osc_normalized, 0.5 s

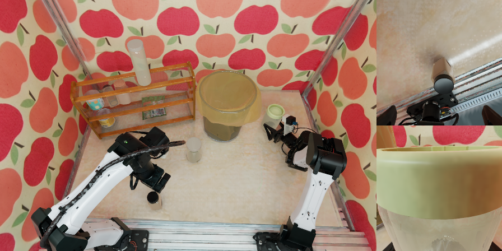R 511 -346 61, 86 51 -4, 51 -86 -3, 77. L 167 182 203, 4 -2 -100, -50 -87 0, 95. Camera -97 33 919, 57 3 -82, 2 -100 -2

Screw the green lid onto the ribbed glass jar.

[-0.010, 0.001, -0.078, 0.025, 0.065, -0.001, -0.26, 0.000, 0.000, 0.000, 0.000, 0.000, 0.000, -1.00]
